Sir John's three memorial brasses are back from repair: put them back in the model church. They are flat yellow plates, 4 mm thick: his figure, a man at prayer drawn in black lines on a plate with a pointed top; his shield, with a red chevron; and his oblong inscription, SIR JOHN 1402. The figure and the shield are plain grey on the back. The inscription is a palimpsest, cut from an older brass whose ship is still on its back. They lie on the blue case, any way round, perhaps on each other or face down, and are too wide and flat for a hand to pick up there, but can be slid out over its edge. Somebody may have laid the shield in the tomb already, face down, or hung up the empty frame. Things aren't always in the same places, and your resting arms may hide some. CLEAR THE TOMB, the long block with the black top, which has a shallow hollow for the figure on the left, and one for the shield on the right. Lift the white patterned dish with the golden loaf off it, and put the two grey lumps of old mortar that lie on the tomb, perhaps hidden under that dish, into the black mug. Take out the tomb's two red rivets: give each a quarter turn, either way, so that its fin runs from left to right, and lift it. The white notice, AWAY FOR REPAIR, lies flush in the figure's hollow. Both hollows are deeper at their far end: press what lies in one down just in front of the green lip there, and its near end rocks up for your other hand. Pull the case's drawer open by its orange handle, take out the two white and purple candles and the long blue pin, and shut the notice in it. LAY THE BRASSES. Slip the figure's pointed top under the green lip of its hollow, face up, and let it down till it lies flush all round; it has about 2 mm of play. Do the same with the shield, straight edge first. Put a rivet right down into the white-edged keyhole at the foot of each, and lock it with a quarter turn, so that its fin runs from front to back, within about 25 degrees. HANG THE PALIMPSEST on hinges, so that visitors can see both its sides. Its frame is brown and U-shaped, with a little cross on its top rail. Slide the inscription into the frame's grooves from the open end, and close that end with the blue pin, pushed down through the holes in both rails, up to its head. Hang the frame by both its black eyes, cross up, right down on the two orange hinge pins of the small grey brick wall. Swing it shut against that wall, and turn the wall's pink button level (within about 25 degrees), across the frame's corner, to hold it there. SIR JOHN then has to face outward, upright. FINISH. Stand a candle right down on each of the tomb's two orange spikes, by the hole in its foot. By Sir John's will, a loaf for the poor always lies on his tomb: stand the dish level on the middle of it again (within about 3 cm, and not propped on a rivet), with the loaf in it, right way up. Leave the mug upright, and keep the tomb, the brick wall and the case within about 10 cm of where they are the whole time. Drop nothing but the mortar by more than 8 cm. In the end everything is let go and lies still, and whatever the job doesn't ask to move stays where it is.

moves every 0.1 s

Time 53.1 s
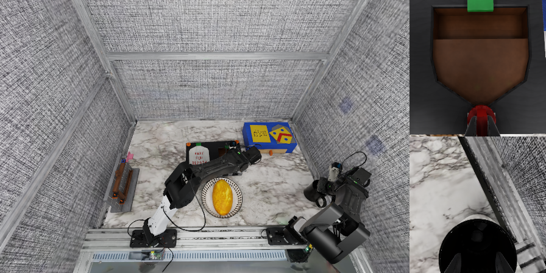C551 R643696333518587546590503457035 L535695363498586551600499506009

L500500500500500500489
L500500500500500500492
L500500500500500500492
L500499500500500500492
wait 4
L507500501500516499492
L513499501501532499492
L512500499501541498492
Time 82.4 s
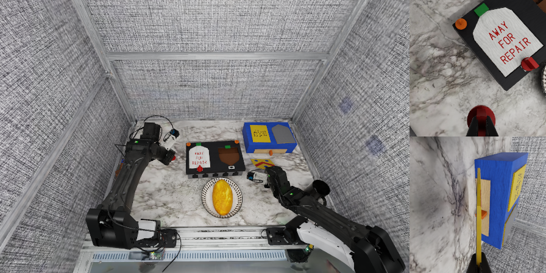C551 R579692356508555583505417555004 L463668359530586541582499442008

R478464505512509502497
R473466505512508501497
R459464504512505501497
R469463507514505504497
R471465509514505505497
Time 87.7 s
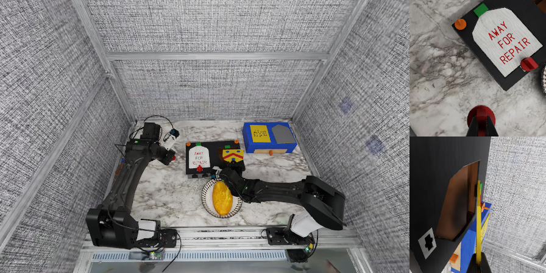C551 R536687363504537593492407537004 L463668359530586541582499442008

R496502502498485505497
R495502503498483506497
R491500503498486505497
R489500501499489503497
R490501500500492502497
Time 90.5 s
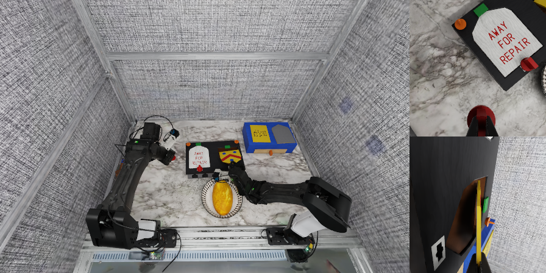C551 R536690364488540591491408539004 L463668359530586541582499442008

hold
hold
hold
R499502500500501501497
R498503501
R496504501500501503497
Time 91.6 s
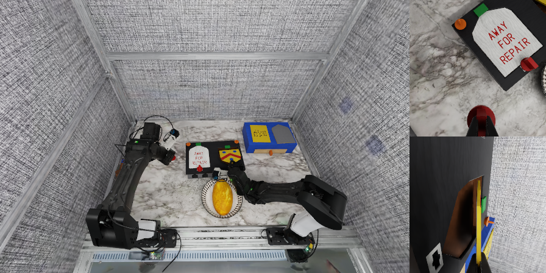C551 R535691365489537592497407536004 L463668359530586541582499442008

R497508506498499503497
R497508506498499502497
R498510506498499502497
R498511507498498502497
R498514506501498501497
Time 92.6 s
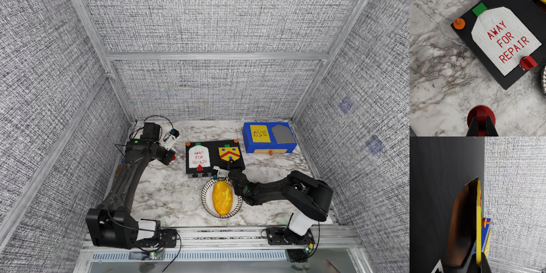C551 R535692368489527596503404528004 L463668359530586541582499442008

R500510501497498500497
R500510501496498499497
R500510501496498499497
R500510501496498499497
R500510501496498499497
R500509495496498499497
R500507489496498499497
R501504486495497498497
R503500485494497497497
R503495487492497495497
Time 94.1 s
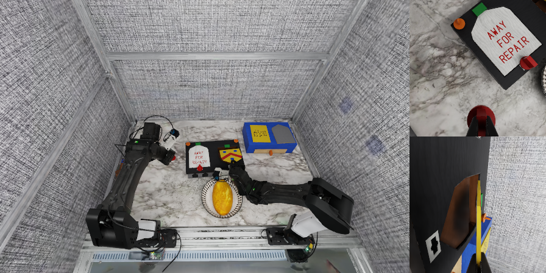C551 R536688364488538592494407537004 L463668359530586541582499442008

R499496498497498497497
R498495499
R496492500
R495490501
R496490501
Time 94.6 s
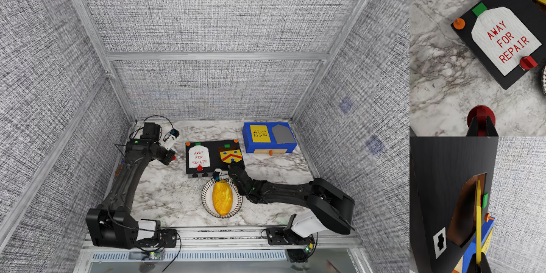C551 R536689363489541591491409540004 L463668359530586541582499442008

R497492500
R499494500
R499497500
R500499500
hold
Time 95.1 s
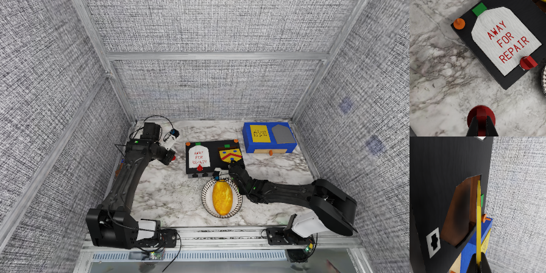C551 R535687363488540591492408539004 L463668359530586541582499442008

hold
R500501503
R500502506501499500497
R500503509
R500503508
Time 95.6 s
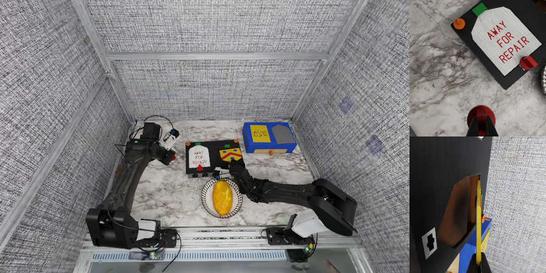C551 R536686365487540591491408539004 L463668359530586541582499442008

R499504506
R498505503
R499505503
R499506503
R499506503
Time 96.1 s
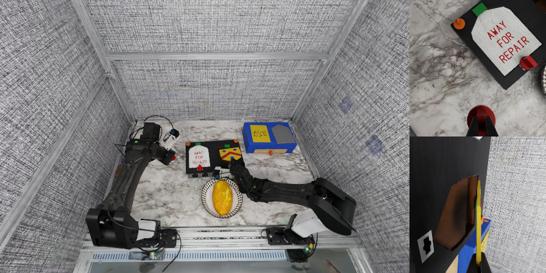C551 R535687365487539591491408539004 L463668359530586541582499442008

R500505502
R500502501
hold
hold
hold
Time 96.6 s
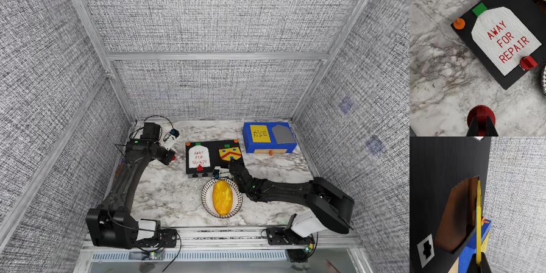C551 R535687366487539591492408538004 L463668359530586541582499442008

R501502500
R501502499
R501502499
R501502499
R501502499
R501502499
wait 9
R500503500
R500506501
R500506501
R499506502
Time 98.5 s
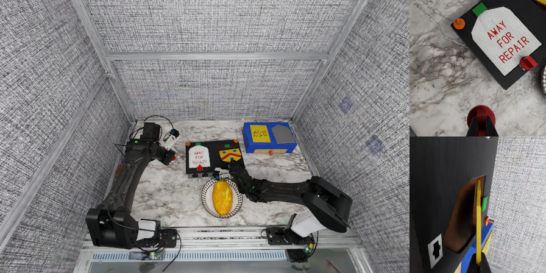C551 R536690366487540591490409539004 L463668359530586541582499442008

R498505503
R498504503502499502497
R499502502
hold
hold
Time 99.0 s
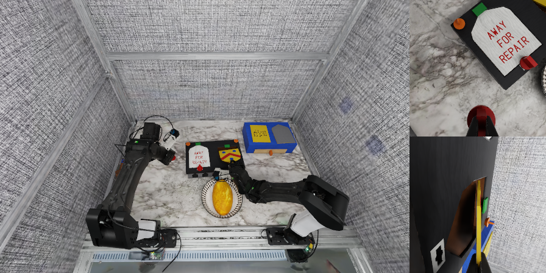C551 R535691366486538591492408538004 L463668359530586541582499442008

hold
hold
hold
hold
hold
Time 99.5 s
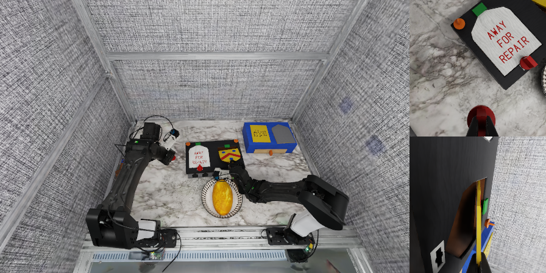C551 R535691366486539591492408538004 L463668359530586541582499442008

R500501500499501501497
R498501499
R497502499499502502497
R496503499499502503497
R497502499499502503497
R498501499
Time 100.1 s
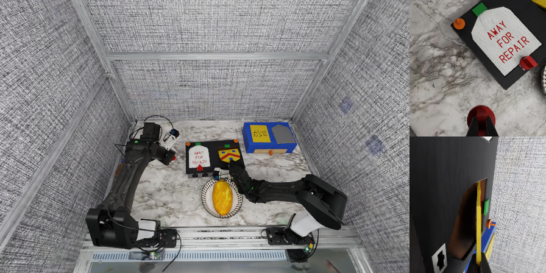C551 R535692366486539591494408538004 L463668359530586541582499442008

R499502503500502502497
R499504507500502503497
R499504507500502503497
R498503507
R498503507500501503497
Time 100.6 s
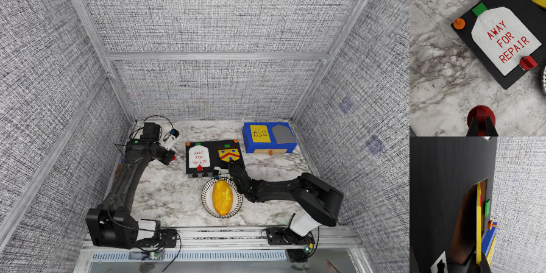C551 R535693368486538592498407538004 L463668359530586541582499442008

R498503508500501503497
R498505507504501503497
R498506505507501502497
R499504503507501502497
R500501500505500500497
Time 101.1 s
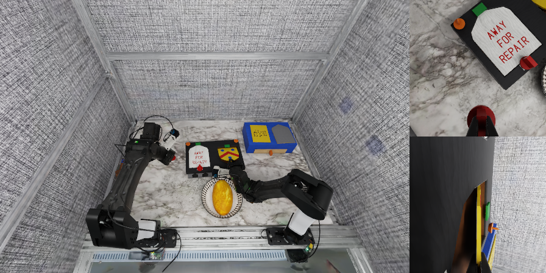C551 R534695370485532594501405533004 L463668359530586541582499442008

hold
hold
hold
hold
R499499499501501500514
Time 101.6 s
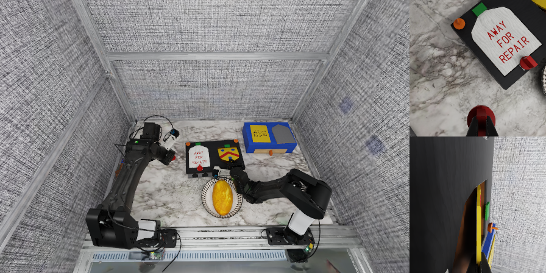C551 R535695370485531594501405532005 L463668359530586541582499442008

R500499500501501500508
R501499501500501500506
hold
hold
hold
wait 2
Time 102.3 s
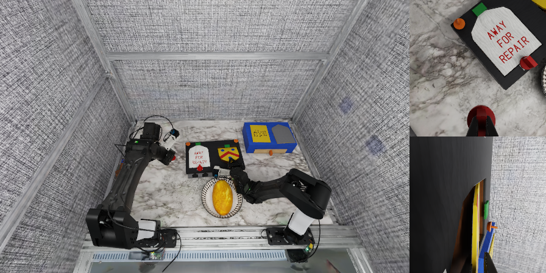C551 R535695370486531594501405531012 L463668359530586541582499442008

hold
hold
hold
R499498500
R498497500
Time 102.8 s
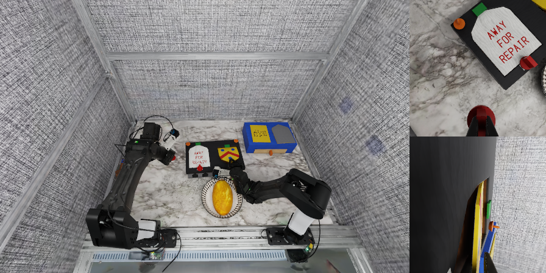C551 R535696370487532594500405532012 L463668359530586541582499442008

R499497500
R499497501
R499497501
R499497501
R499497500
R499498500
R499498500
R499498500
R499498500
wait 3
R500498495499500501500
R501497490498500500500
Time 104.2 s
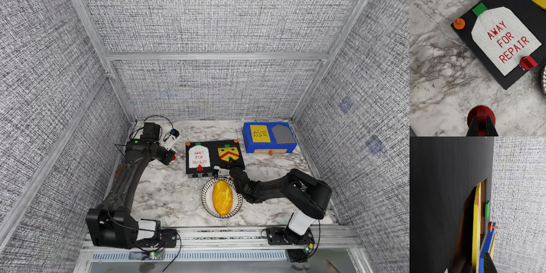C551 R535695370486531594501405532012 L463668359530586541582499442008

R502498486496500500500
R504502484494500498500
R506506482493501497500
R508508482493501496500
R508510485494501496500
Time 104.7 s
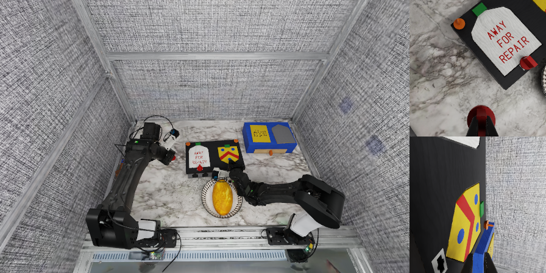C551 R533690365484533593504406534012 L463668359530586541582499442008

R509510487495502495500
R510512488496502495500
R509511488497501495500
R509509488497501496500
R509508488497501496500
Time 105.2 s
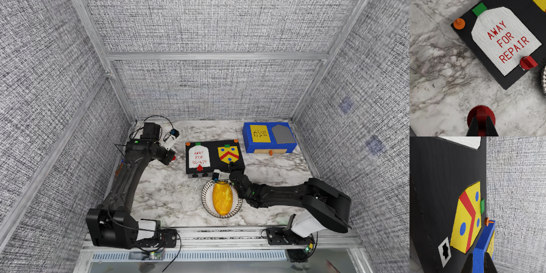C551 R534689361484535592504407536012 L463668359530586541582499442008

R509508489497501496500
R509511492497502495500
R510513494497502495500
R509515495497501495500
R508513496497501495500
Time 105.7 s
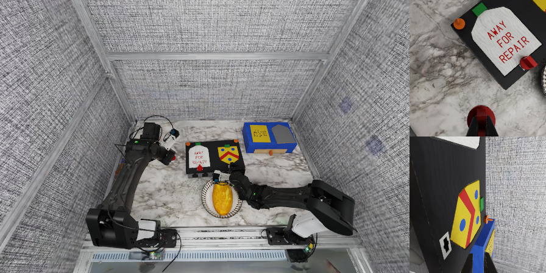C551 R534688360484535592504407536012 L463668359530586541582499442008

R508513496498501495500
R507512497498501496500
R506511497498500496500
R504507498499500497500
R502504499
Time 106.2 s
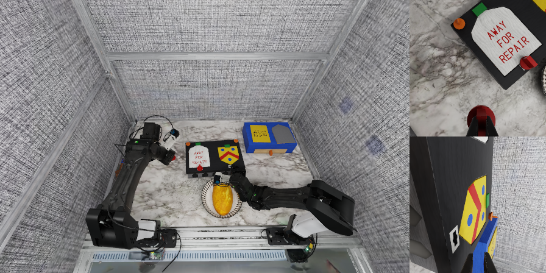C551 R536691359486537592501407537012 L463668359530586541582499442008

R501503500
hold
hold
R503491520494505507540
R507480540488510515540
R510472558483515523536 L522504505500507500492
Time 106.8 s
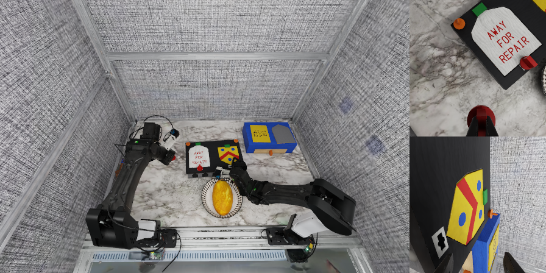C551 R538686366491540591510410541054 L463668359530586541581499442008

R510473562481516527516 L544507510500515500492
R513490558477515527508 L562510514500522500492
R516504554475516527500 L568510517502523500492
R521509553475518529500 L568508516503523499492
R523508552477519530500 L569506514504523498492
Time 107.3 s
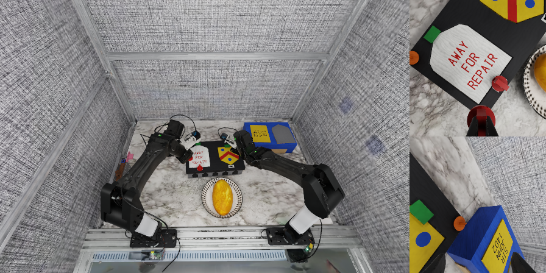C551 R547678395498557582551430550066 L487675362538588528563498422008

R526508551479521531500 L570507511504524498492
R528508550481522531500 L570509508503524498492
R531511548482523531500 L571511504503524498492
R533513546483523531500 L571512502502523497492
R537516544486524530500 L570514498502523497492
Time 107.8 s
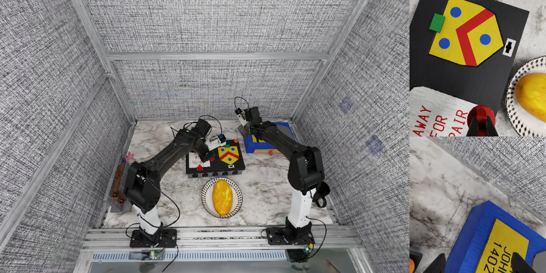C551 R561679419501570571585462537066 L514681364545588516537498407008

R539518542487525530500 L570515496502523497492
R540522539490524528500 L566516493502522498492
R541524539492524527500 L562517492501521498492
R543529536495523525500 L541518494501515498492
R544530536498523523500 L522518496500509498492
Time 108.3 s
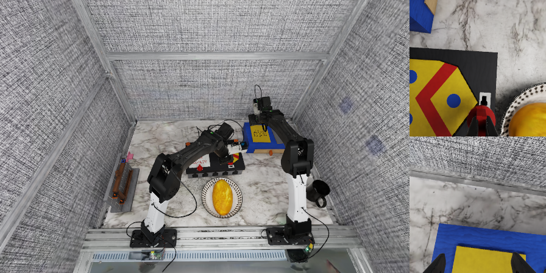C551 R580688437501576565599492508066 L537688362549587506513499401008

R528523522498516517500 L508512496500505498492
R511512512499508512500 L504508498500503499492
R498502503500503507500 L503507498
R492495503501500505500 L503506498
R493495503501499504500 L503506497
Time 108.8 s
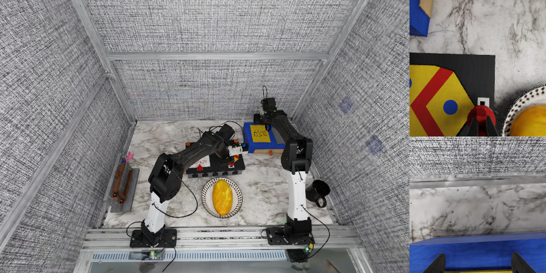C551 R588693440502578563600501495066 L538689362550586506511500401008

R494495503501499504500 L502506497
R495497503501499503500 L502506497
R497502501 L501506497
R499504500 L501505498
R500504500 L501503499
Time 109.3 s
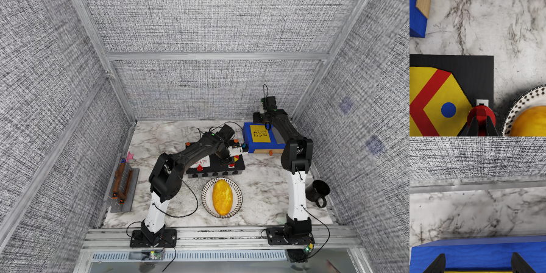C551 R586691441499577564600504496066 L538690362550586505510500401008

R500504500 L500502499
R501503500
hold
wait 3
L500500500
L500502500
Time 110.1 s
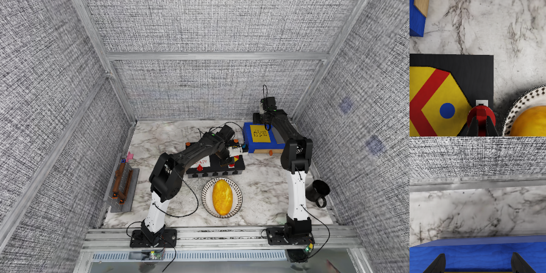C551 R586692441499577564600504496066 L538691362550586504510499401008

L500503500
L501504500499500500492
L501504501
L502504501499500501492
L501505501
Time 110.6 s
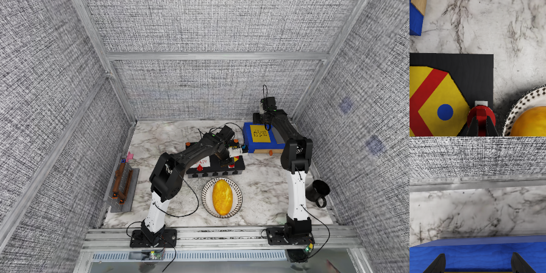C551 R586692441499577564600504496066 L538692361550587504510498401008

L501506501
L500506501
L500507501
L500508501
L501510501
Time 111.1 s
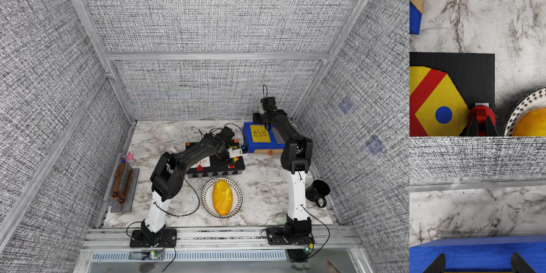C551 R586692441499577564600504496066 L538694362550587503510498401008

L501510500501500499492
L501510501
L501506501
L500500500
hold
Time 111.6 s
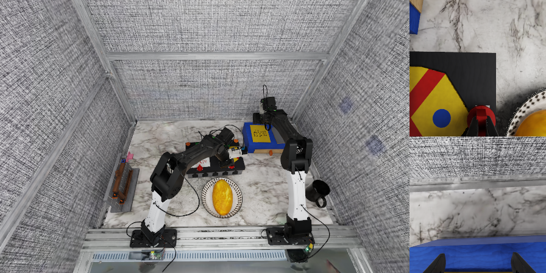C551 R586692441499577564600504496066 L538695362551586503510498400008

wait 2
L500500506500483500492
L499501511500467499492
L498501511500458499492
L497501510500455500492
L495502509500454501492
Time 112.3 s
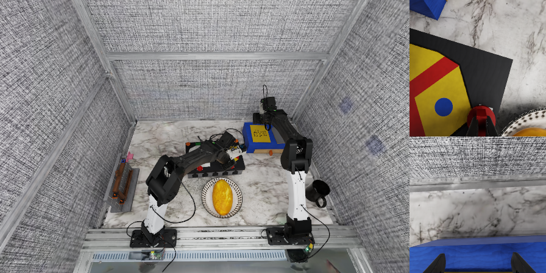C551 R586692441499577564600504496066 L538695363547586519542497409008

L493503508500454501492
L492503507500454501492
L490503506500454501492
L489504505500454501492
L487504504499454501492
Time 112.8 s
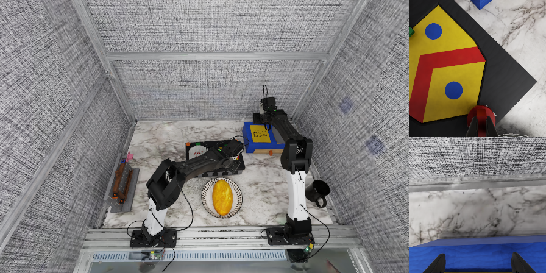C551 R586692441499577564600504496066 L537695364533586539580497440008

L486505502499455501492
L486505501499455502492
L485505499498455504492
L484505498498455504492
L491504499499460503492
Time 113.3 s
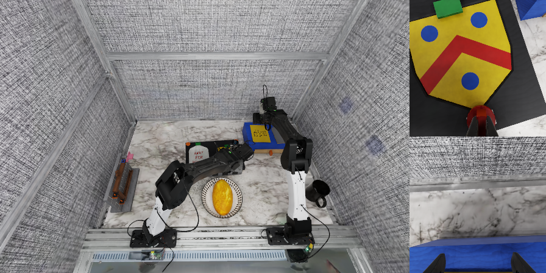C551 R586692441499577564600504496066 L536695365511586549599497484008

L498502501500465501492
L498502501500476501492
L497502501501484500492
L498502501501491500492
L498502501501494500492
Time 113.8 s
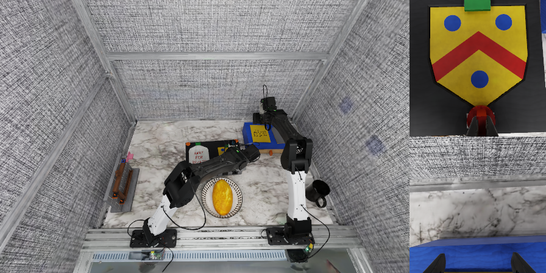C551 R586692441499577564600504496066 L535695365500587550600497505008

L498502501501495501492
L498502501501496501492
L498502501501497501492
L499502501
L499502501
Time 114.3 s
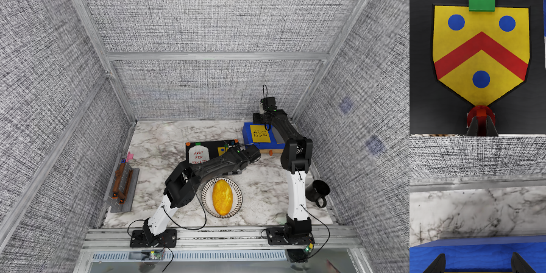C551 R586692441499577564600504496066 L535695365498586550599497509008

L499502501
L499502501
L499502501
L499502501
L499502501
L499502501
L499502501
hold
L500502500
hold
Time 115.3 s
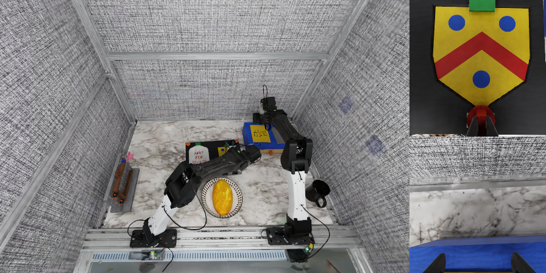C551 R586693441499577564600504496066 L535695365498586551600497509008

hold
L500502500499500500520
L500502499499500500521
L501501499500500500517
L500494499
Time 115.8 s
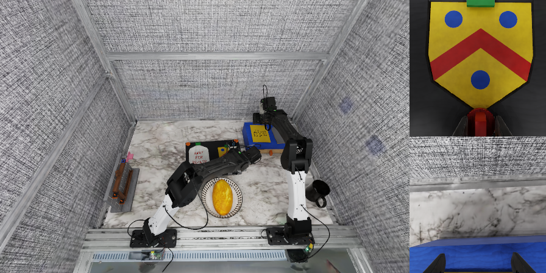C551 R586693441499577564600504496066 L535697365497586550600499509027

L499494499
L499494499
L499494499
L499494499
L499495499
L499495499
L499495499
L499495499
L499495499
L499495500
L499496500
L500496500
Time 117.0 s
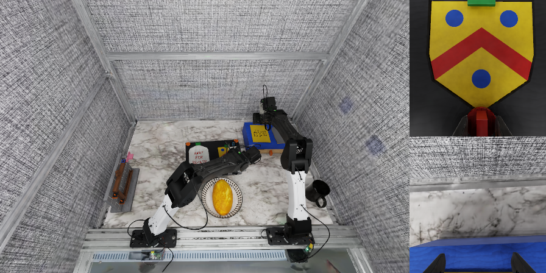C551 R586693441499577564600504496066 L535697365497586550600498509027

L500496500
L500496501
L501497501
L501498501
hold
L501499501
L501499501
L501498501
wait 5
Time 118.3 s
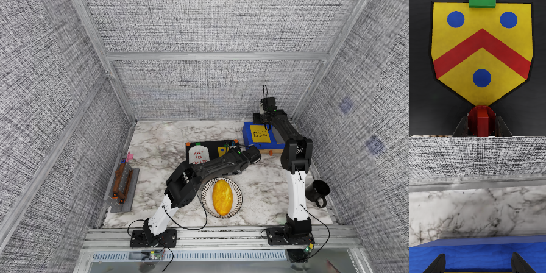C551 R586693441499577564600504496066 L535696365497586550600498509027

hold
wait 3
R500503500
R500507499
R500510499
R500509500
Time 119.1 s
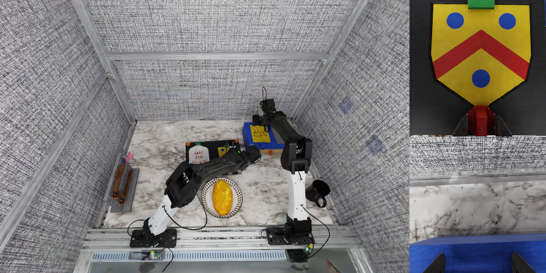C551 R586697440499579562600504496066 L535696365497586551600498509027

R500502502
R500498503503500500500
R499496503
R499498502
R500499501
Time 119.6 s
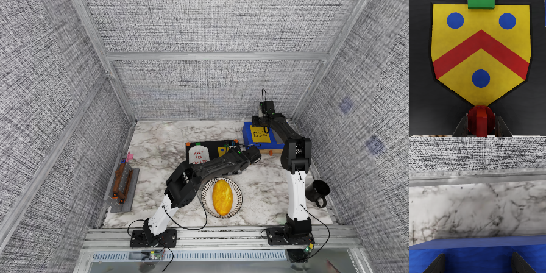C551 R586698441499577563600504496066 L535696365497586551600498509027

R500501500
R500503499
R500504498
R500506498
R500507497
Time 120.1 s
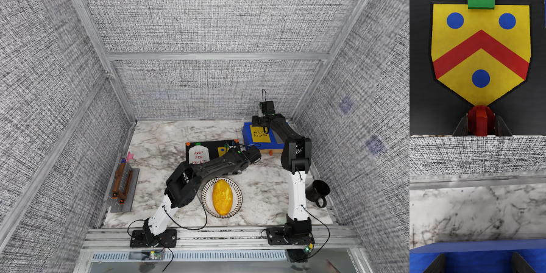C551 R586698442499576565600505496066 L535696365497586551600498509027

R500509495
R500511492496500500500
R500512490495500500500
R500514488494500500500
R500516484493500499500
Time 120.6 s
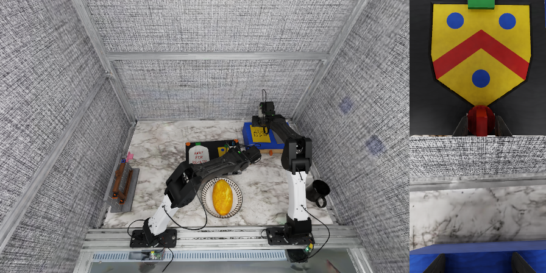C551 R586698442499575567600505496066 L535696365497586551600498509027

R500517479491500499500
R500518475490500499500
R500519473489500499500
R500519471489499499500
R499519470489499499500
